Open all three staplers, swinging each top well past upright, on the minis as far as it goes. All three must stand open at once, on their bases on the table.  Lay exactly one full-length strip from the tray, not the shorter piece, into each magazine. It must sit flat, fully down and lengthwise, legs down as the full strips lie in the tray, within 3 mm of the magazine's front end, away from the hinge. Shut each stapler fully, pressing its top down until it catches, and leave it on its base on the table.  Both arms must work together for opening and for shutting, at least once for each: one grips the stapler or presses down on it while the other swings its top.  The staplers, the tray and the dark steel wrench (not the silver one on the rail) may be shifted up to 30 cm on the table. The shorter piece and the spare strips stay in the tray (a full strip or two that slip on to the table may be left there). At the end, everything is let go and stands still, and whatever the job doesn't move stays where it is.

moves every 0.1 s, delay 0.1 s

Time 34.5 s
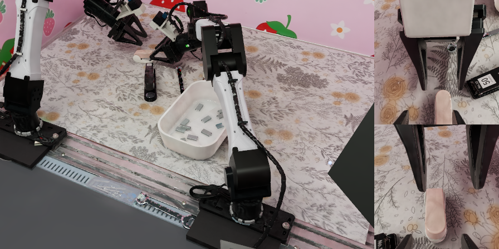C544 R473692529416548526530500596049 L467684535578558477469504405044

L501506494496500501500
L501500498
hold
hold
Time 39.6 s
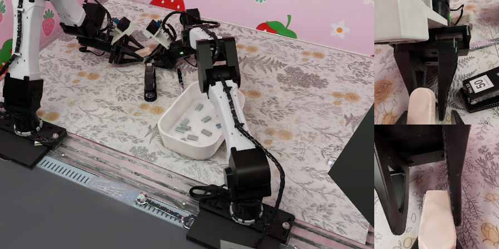C544 R467699529414546521523500597027 L467692529594533491485516402042

R501500504 L504491510507497500500
L503491508506498500500
L502491507506498500500
L502491509505498500500
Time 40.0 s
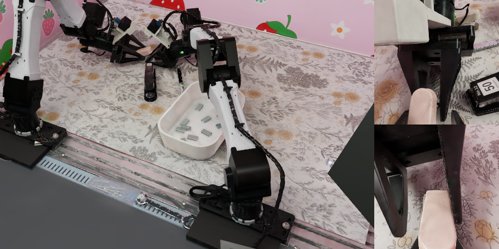C544 R468699530415547523526500597026 L467692530594533494487518402042

L502492511505499500500
R499500498 L502494513503499500500
R499500498 L502495515
R499500498 L501496515
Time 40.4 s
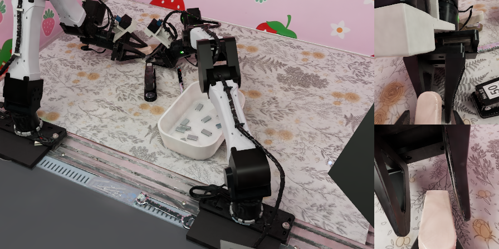C544 R468699530415547523526500597026 L468690532594533495488521403042

R499500498 L500499513
R499500498 L500503508
R498500498 L500504506
R498500498 L500505505
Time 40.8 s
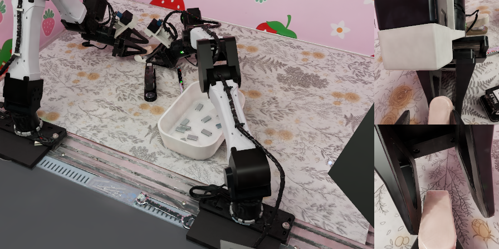C544 R468699530415547524526499596026 L469688534594533496488522403042

R498501498 L500505505
R499500498 L500504505
R498500498 L500504505
R498500498 L500504505
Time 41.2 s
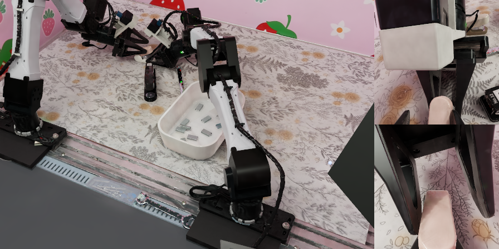C544 R468699530415547524526499596026 L469688534594533495488521403042

R499500498 L500504505
R498500498 L499503505
R498500498 L499502504503499501500
R498500497 L499502504503499501500
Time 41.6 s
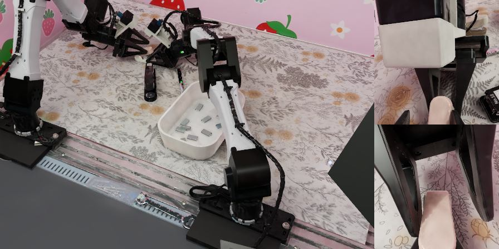C544 R468699531415547524526499596026 L469689534594533494487520403042

R498500497 L499502504503499501500
R498500497 L499502504
R498500497 L499502504
R498500497 L499501504
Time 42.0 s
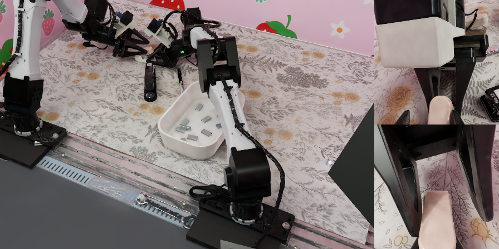C544 R468699531415548524526498596026 L469689534594533494487521403042

R499500498 L499500503
R499501498 L499500503
R500501498 L499500503
R499500498 L499500503
R499501498 L499500503
R499500498 L499500503
L499500503
L498495504
L497490506
L495485506
L493481506
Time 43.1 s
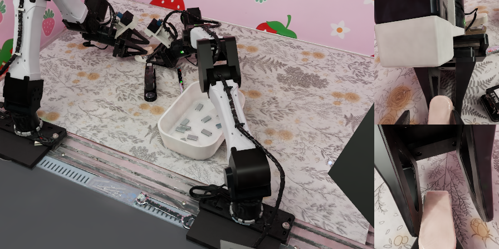C544 R468699531415548524526498596026 L469689534594533494486521403042

R500501498 L490479507
L487477507
R499501498 L485477508
R499501498 L484475508502498498500
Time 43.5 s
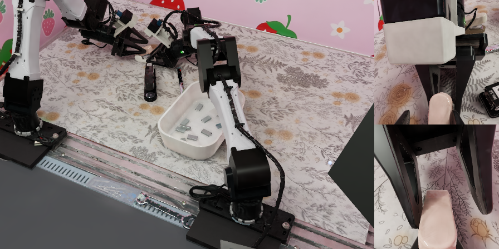C544 R468699531415548524526498596026 L468688535594534493486519403042

R499501498 L483476508503499498500
R500501498 L483477508503499498500
R499500498 L483478508504500498500
R499501498 L484479508504500498500
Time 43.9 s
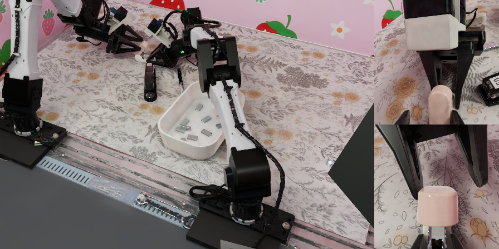C544 R468699531415548524527498596026 L464687536594535494487518403042

R499501498 L484481508504500498500
R499500498 L485482507504500498500
R498500497 L487484505504501497500
R497500497 L490485503503502496500
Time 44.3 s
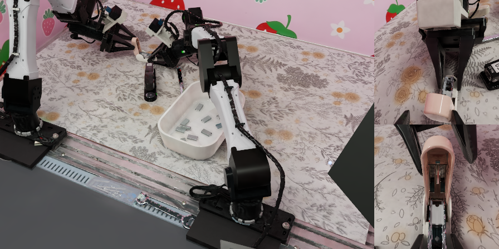C544 R469699531416548525528498596026 L458688538593538496488519403042

R497500497 L492486503503502495500
R497500496 L493488502502502494500
R497500496 L494490501501502493500
R496500496 L495490501500502493500
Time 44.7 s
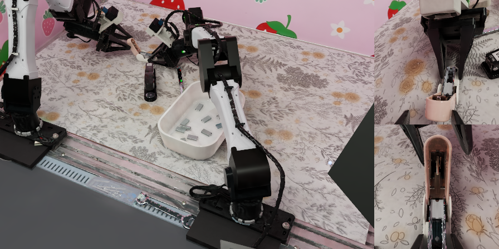C544 R470699531416548525528498596026 L455689540592539498488522403042

R496501496 L498488500500502493500
R496501496 L500486499499502493500
R496500496 L500486499499502493500
R496500496 L500486499499502493500
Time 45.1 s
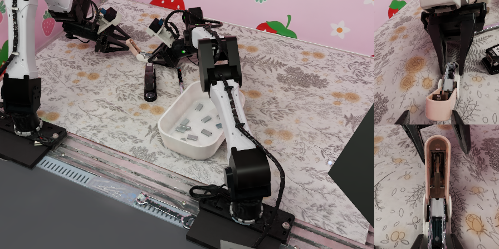C544 R470699531416548525528498596026 L454689540592539498488523403042

R496500496 L495481498499502493500
R496500496 L489475496498502494500
R496500496 L487468495498502494500
R496500498 L490463488497502493500
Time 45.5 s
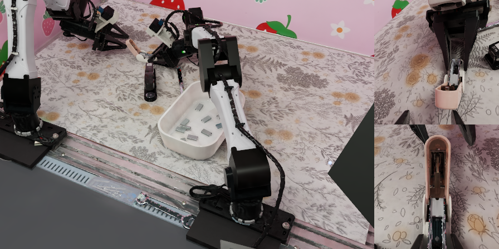C544 R469699531415548524527499596026 L451687543592539500489526404042

R497500500 L496462476493504493500
R497500501 L499459473492505493500
R498500501 L502466475491505493500
R498500501 L504474476491505493500
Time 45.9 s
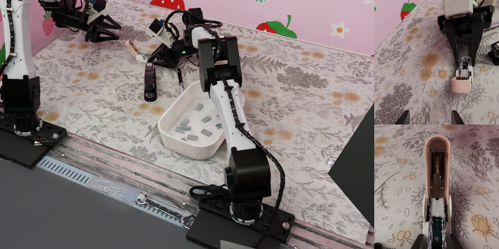C544 R469699530415547523526500597026 L446681545592540503490530405042

R498500501 L507481475490505492500
R498500501 L508483476490504492500
R498500501 L509482478491504492500
R498500501 L509482480492503492500
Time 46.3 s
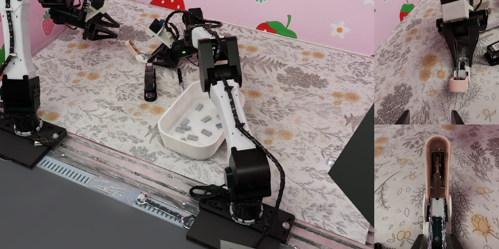C544 R469699530415547523526500597026 L446679544592540501489529405042

R498500501 L508483481492503492500
L507487483493503493500
L505493487493502494500
L504498490494502496500
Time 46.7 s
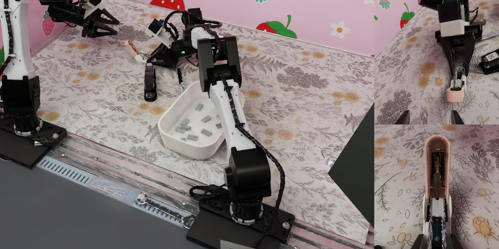C544 R469699530415547523526500597026 L446675541593536499489527404042

R501500502 L503500494497501498500
L502500498
hold
L500501502
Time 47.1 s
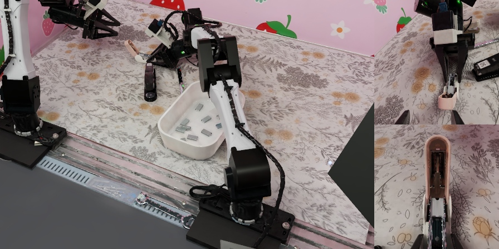C544 R469699530415547523526500597026 L447675539594533496488523403042

L499501502
L499501502
hold
L499501502
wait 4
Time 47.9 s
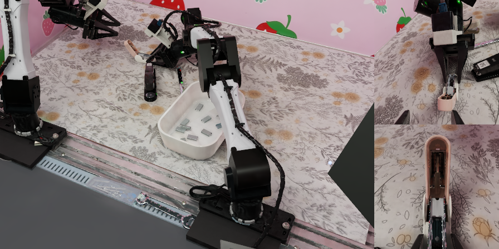C544 R468699530415548523526499597026 L447675539594533496488522403042

hold
R501500501501500500522 L500495494496496506508
R501500501501500500522 L499490487492492511508
R504494500501500500519 L497485482490488515505
R507488499 L495484483490485517500
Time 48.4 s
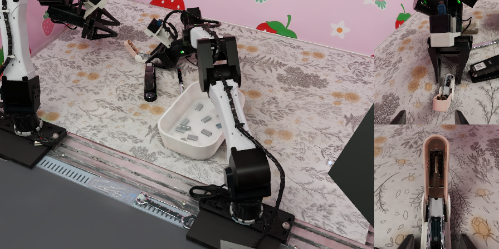C544 R468699530416548524527499596046 L447673536593537498491518402049

R512475497499501500500 L491490485489481517500
R517461495497503499500 L488496486488479517500
R515460495498503499500 L489502492490483513500
R512451498497508497500 L488502495492482512500
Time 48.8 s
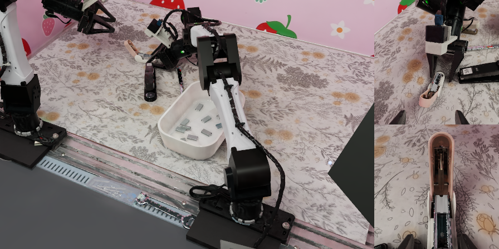C544 R469698528416550522527503596047 L446666530586550508503510401050

R509445500496513494500 L486502493492480511500
R505445498494518493500 L484500488492477511500
R502446497493521492500 L483495490494475510500
R495454492493521492500 L481496493495473509500
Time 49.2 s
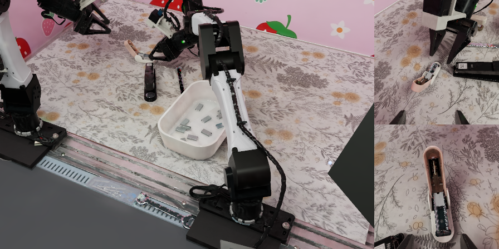C544 R472690527424559527539509592047 L442664525579558517520502402050

R492462491493522492500 L480499495495472508500
R493471487492523492500 L478500496495471506500
R496475487493524492500 L478499498497470505500
R499475485495526492496 L477499499498470503500
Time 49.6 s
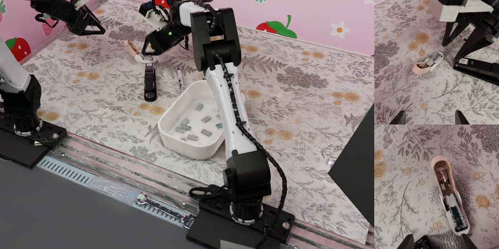C544 R468685522437571532557513581047 L437662520570564532542499409050

R500474484497526493500 L476498500499470502500
R500472484499527494500 L477498503500472500500
R500470486502527494500 L478498504501474500500
R503472487504528495500 L484499507502481500500
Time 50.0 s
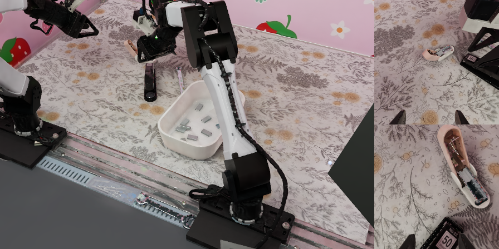C544 R466686513455582535575513565044 L432661516560565546563496423050

R506474486505529495500 L489499510503487501500
R509477487506530496500 L493499512503492501500
R510477489507529497500 L495499511504495502500
R508476497508522500500 L495499510504496502500
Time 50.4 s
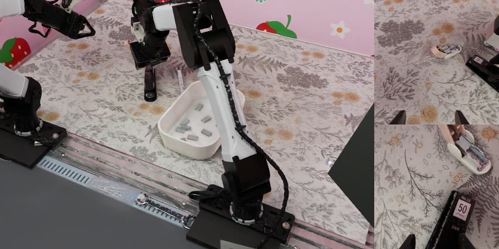C544 R466687504474587541590506544044 L429662516556566551571495430050

R508479502509520501500 L496499510504496502500
R508482504509519502500 L497499509504497502500
R507484503509518502500 L498499506503498501500
R504483502508515502500 L499500504
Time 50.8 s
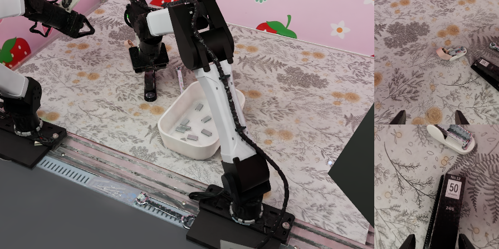C544 R469689500486588545596501527044 L428661518553565555573498432050

R502480504509513503500
R502479505509512503500
R504480504509512503500
R503481503509511503500
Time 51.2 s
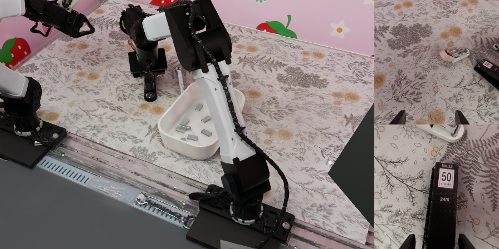C544 R470691499494588546599498516044 L428661519553564556573499432050

R502480504509509503500
R501477506509507504500
R500475508509505504500
R500474508508503504500
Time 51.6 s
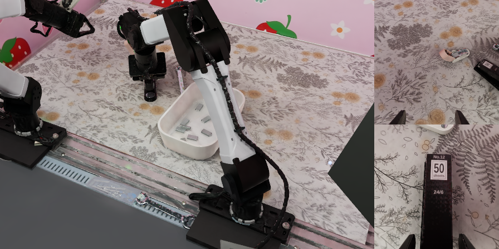C544 R470693498498588548600497509044 L428661519553564556573499432050

R499475508508502504500
R499475508508502504500
R499477507507502504500
R499485506505501503500
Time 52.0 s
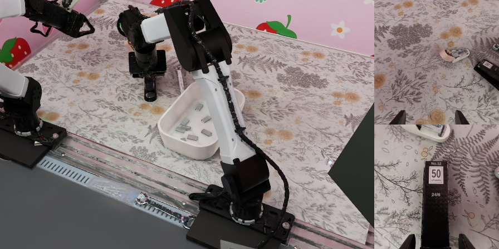C544 R470689498497586551600499508044 L428661519553564556573499432050

R500495503
R501503500
R502506499
R501504500
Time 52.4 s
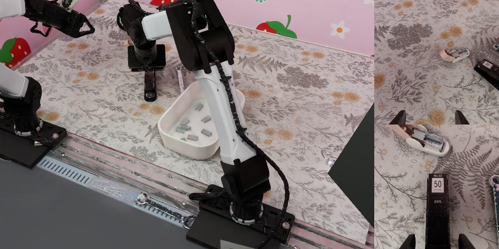C544 R470685500496584555600500507044 L428661519553564556573499432050

R501504499
R500504499
R501504499
R500503500
R500503499
R500503499
R500503500
R500503500
R500503500
R500503499
R500503499
R500503499
R500502500
R500502500
R499508504
R498513507
R498514509500499499500
R497511511
R497503514
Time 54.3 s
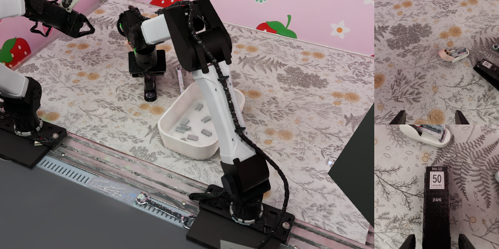C544 R470691499497586552600498507044 L428661519553564556573499432050

R496498516503500502500
R497497516503500502500
R498498515503500502500
R498500514502500502500
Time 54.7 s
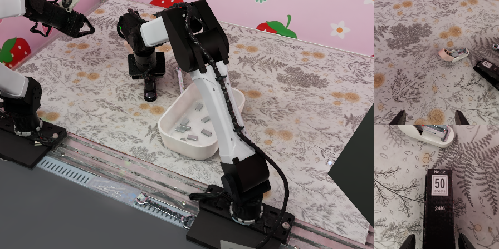C544 R470693501498585552600498508044 L428661519553564556573498432050

R498500513
R498497512502500502500
R498495510502500502500
R497493509503500502500
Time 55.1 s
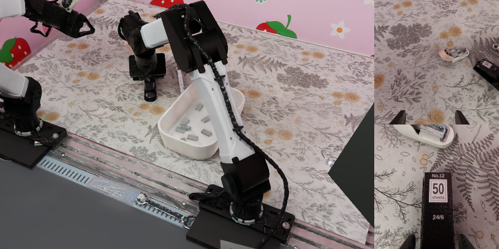C544 R470695502498586552600498508044 L428661519553564556573498432050

R497493509503500502500
R498494508502500502500
R498494508
R498495507
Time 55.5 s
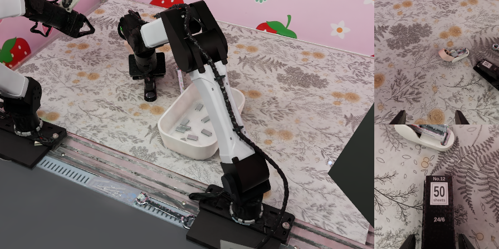C544 R469695503497585553600498508044 L428661519553564556573498432050

R499497504
hold
hold
R500501500500500501469
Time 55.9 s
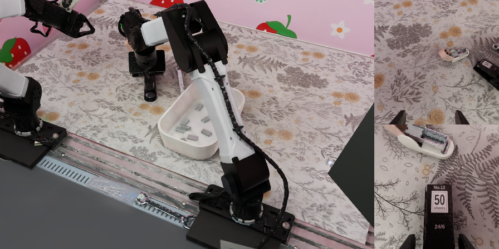C544 R469694505497584554600499508044 L428661519553564556573498432050

R500501500500500500469
R500500500500500500484
R500501500500500500488
R500501500500500500488
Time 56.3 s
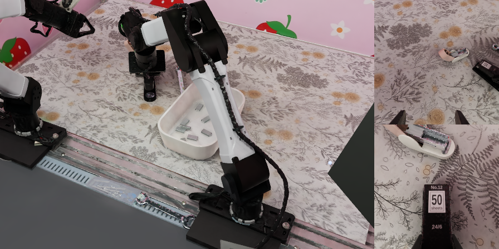C544 R469694505496584554600499508025 L428661519553564555573498432050

R500500500500500500488
R500494501501500501490
R499487502503500502490
R493480500502493502490
R487473498502487502490
R482469495501480502490
R477466492500476502490
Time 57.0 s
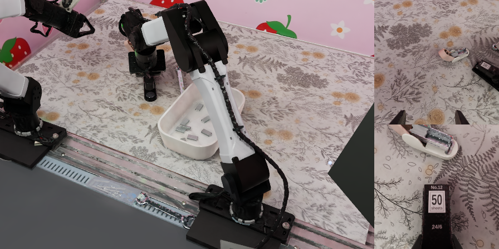C544 R468694505494585553599499513025 L428661519553564555573498432050

R475464490499472502490
R475463489499471502490
R477464491501471502490
R481466493501471501490
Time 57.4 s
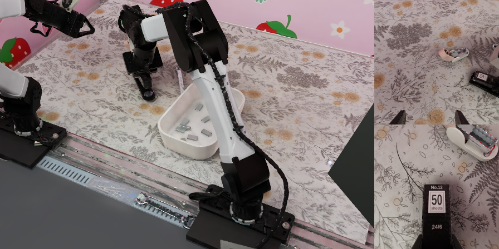C544 R462692502481587545593501537025 L428661519553564555573498432050

R485472494501471500490
R487475496501471499490
R490484496501472498490
R492494494499471497490
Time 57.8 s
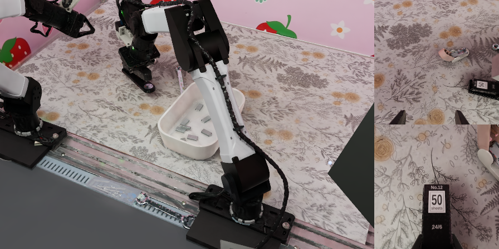C544 R458686501471587539580500560025 L428661519553564555573498432050

R494502492498471497490
R495503491498470497490
R496500491499470498490
R495496492499470500490
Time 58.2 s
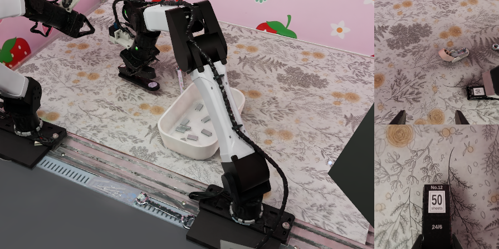C544 R458689501465589529561498579025 L428661519553564555573498432050

R493494491500470502490
R493494490500470503490
R492494487500470504490
R490493487500470505490
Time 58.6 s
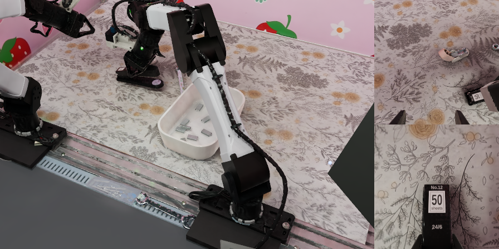C544 R457691501460589520538497592025 L428661519553564555573498432050

R488490486500470506490
R487488484500470508490
R488492482499472508490
R490496480497476508490
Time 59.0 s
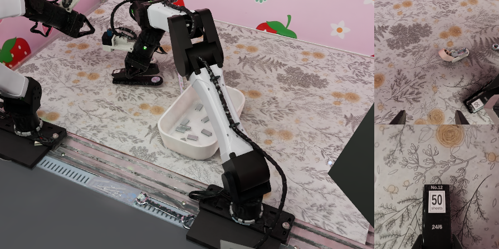C544 R455691501452587511513494599025 L428661519553564555573498432050

R492497482496482507490
R494498483495488505490
R496497485495493504490
R497498486494495503490
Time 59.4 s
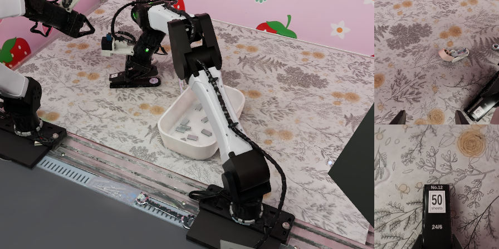C544 R454693499448586504498494600025 L428661519553564555573498432050

R497499486494497503490
R498501486493497503490
R499504486493498502490
R499504486493498502490
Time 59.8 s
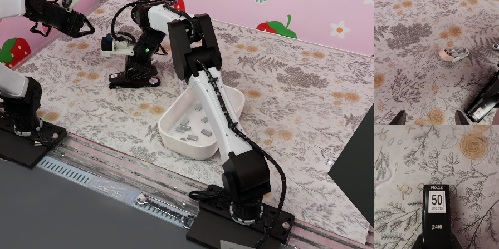C544 R453693499447585503496494600025 L428661519553564555573498432050

R499503486493498501490
R499503486493498501490
R499503486493498501490
R499503486494498501490
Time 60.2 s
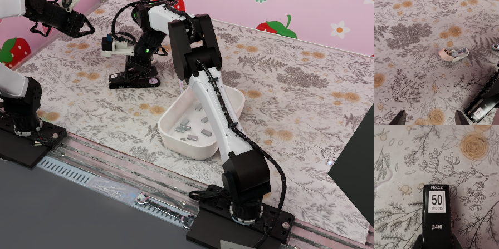C544 R453693499447585502496495600025 L428661519553564555573498432050

R499503487494498501490
R499503487494499500490
R499503488495499500490
R499502490495499500518
